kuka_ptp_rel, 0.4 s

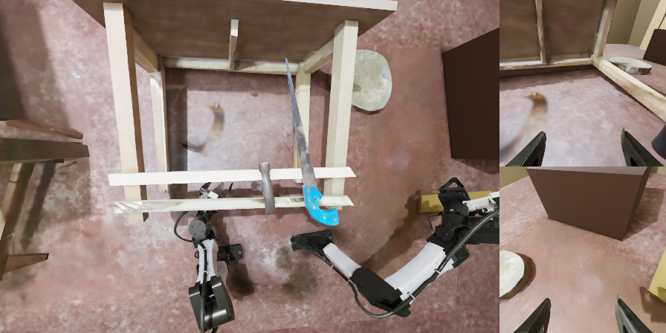R joints -60 91 90 -28 -6 5, 259 -628 330, 53 -70 -47, -83 -55 -12, 60. L joints 12 90 17 69 47 -2, 356 170 154, 82 -57 -5, -56 -82 10, 70. Camera 463 147 944, -8 -11 -99, -11 -99 12

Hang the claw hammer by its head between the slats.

R: GRIP(59.7)
L: PTP_REL {A1 0.05, A2 0.13, A3 -0.06, A4 0.31, A5 0.04, A6 -0.12}
L: GRIP(70.1)
